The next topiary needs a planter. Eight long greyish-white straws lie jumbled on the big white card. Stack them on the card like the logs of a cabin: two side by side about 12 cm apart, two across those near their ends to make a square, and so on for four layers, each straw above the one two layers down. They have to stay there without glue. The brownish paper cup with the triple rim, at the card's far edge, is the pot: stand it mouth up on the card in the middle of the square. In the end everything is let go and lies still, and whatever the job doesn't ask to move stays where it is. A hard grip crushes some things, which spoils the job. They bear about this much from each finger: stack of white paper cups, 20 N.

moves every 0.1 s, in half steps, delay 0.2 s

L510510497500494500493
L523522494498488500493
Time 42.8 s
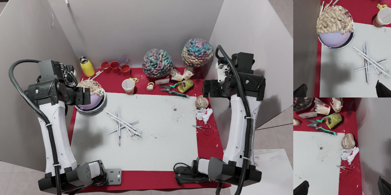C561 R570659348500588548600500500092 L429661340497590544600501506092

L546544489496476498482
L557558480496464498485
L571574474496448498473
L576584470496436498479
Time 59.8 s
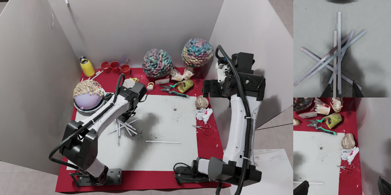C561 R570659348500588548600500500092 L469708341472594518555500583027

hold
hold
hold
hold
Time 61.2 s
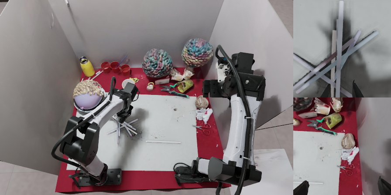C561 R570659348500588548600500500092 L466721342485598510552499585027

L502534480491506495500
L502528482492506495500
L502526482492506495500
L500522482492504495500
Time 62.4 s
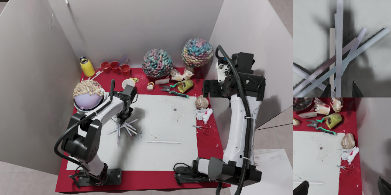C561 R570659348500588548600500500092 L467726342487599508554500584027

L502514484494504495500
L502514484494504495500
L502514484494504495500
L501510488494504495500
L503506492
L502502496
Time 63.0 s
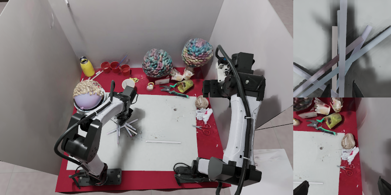C561 R570659348500588548600500500092 L467727341488599507554501584027

hold
hold
hold
L500500498500500500479
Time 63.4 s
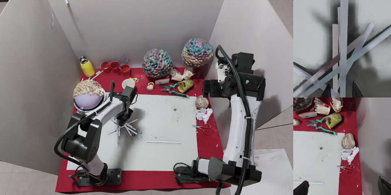C561 R570659348500588548600500500092 L467727340489599506555501583027

L500500498500500500479
L500500500500500500494
hold
hold
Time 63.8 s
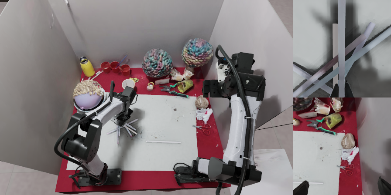C561 R570659348500588548600500500092 L467728340489599506555501583007

hold
L502494502
L502486504
L503472506
L505456513
L518442522506518499500
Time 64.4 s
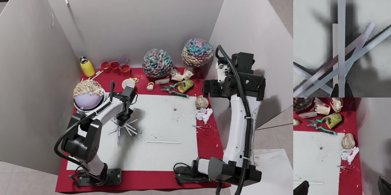C561 R570659348500588548600500500092 L467727339489599505555502583007

L529436525510536497500
L544442523511558495500
L552448518511572495500
L559456515509580495500
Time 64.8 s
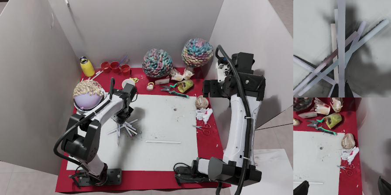C561 R570659348500588548600500500092 L468722340489599505562503578007

L561462513509584495500
L563466513509586495500
L563470511509586495500
L567472515511588493500
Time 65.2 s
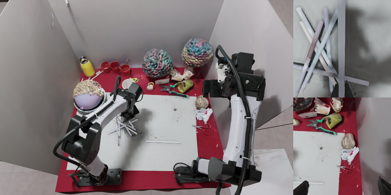C561 R570659348500588548600500500092 L475719341493599509587502549007

L569476516511588493500
L569478514509588493500
L569482512509588495500
L569488514507588495500
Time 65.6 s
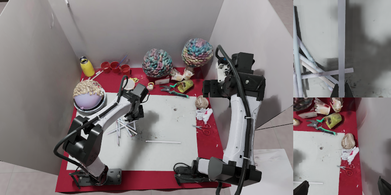C561 R570659348500588548600500500092 L483718341500599512600499509007

L569492512506588497500
L571494512507590495500
L573492512507590495500
L573494512507590495500
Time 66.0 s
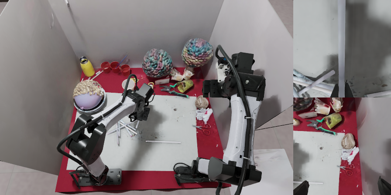C561 R570659348500588548600500500092 L492718342506599512594499467007

L573496512507590493500
L573500510507590493500
L571500510507590493500
L571506510505590492500
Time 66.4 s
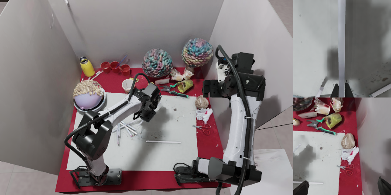C561 R570659348500588548600500500092 L500720343512599509572498431007

L569508510505590492500
L564518507505590492500
L556524502505590492500
L544524501505574491500
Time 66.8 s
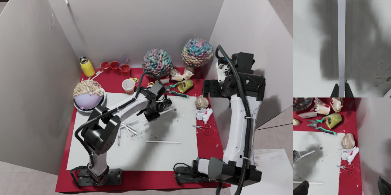C561 R570659348500588548600500500092 L508723344515599504537498407007

L536522502505560491500
L530514501505540491500
L524512499503524494500
L519510496498514496500
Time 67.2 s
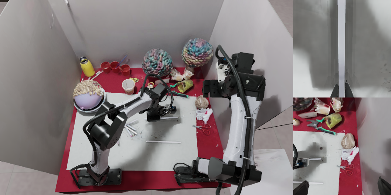C561 R570659348500588548600500500092 L512729345517598500504499400007

L515512492496508496500
L515510494496506496500
L515508494
L511508491
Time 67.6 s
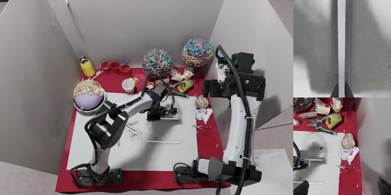C561 R570659348500588548600500500092 L513730346519598500497500400007

L511506491
L511506491
L511506491
L511506491
L511506491
L511506491
L509504493
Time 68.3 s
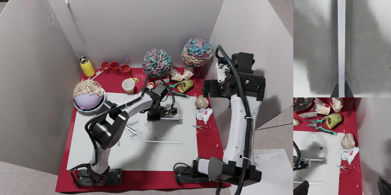C561 R570659348500588548600500500092 L513730346519598500496500400007

L509504493
L509504493
L509504493
L509504493
L509504493
L507504495
L504502496
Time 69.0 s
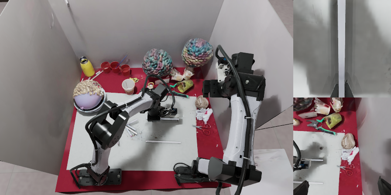C561 R570659348500588548600500500092 L514731345520598499496499400007

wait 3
L502502500
L502508500
L502510498
L498512496
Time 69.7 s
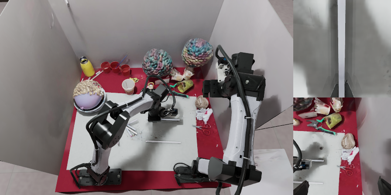C561 R570659348500588548600500500092 L514731345520598498495499400007

L498508496500500502536
L498504498500500502536
L498502498500500502518
hold
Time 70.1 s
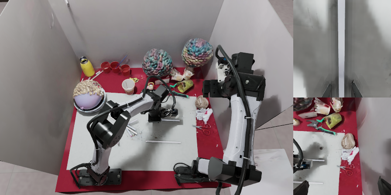C561 R570659348500588548600500500092 L515732345520598498495499400033

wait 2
L498496502
L500490504
L501474506
L507460511
L510432517506484497500
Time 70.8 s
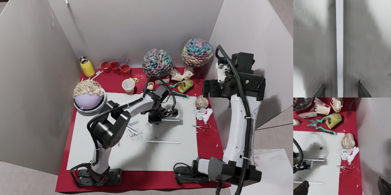C561 R570659348500588548600500500092 L515732344520598498495499400042

L510410519509470493500
L485396508511446493500
L467380504517428490500
L440392493519414492494
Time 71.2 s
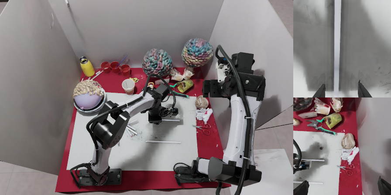C561 R570659348500588548600500500092 L514728343518598495502495400042

L418420481513408495494
L406450477508406497493
L401462483511402495495
L399466487513402495493
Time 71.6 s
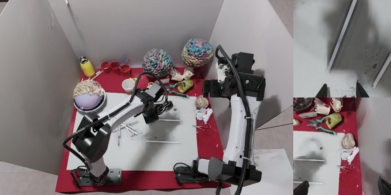C561 R570659348500588548600500500092 L506714338520598508536500407036

L399470485513402495495
L399476487515402496494
L397480486515402496500
L397484486515400496500
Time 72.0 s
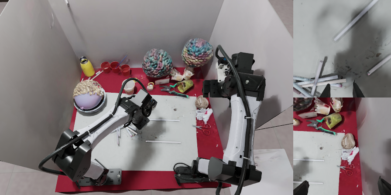C561 R570659348500588548600500500092 L491711332516597518573501431027

L395484484515400496500
L398486481512406497500
L403488481512412497500
L421488489512428499500
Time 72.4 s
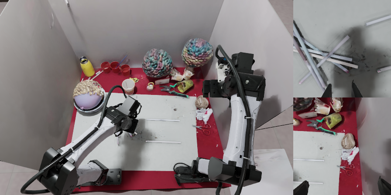C561 R570659348500588548600500500092 L476711328508596527595501470024

L432490492510440501500
L448490496510456501500
L456492495508466503500
L464490498508476503500
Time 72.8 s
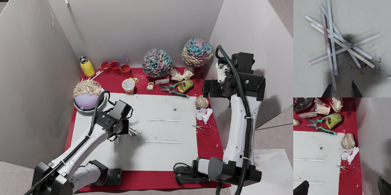C561 R570659348500588548600500500092 L466710325500595530600500502024

L468490498508482503500
L472490499508488503500
L474490499506490505500
L478492502506490505500
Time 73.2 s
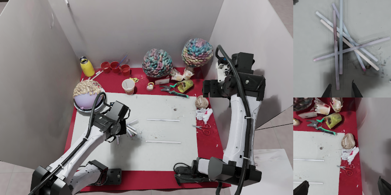C561 R570659348500588548600500500092 L464710324498595531599499510024

L480492502506492505500
L482492502506492505500
L482492502506492505500
L482492502506492505500
L482492502506492505500
L482492502506492505500
L484492502506492505500
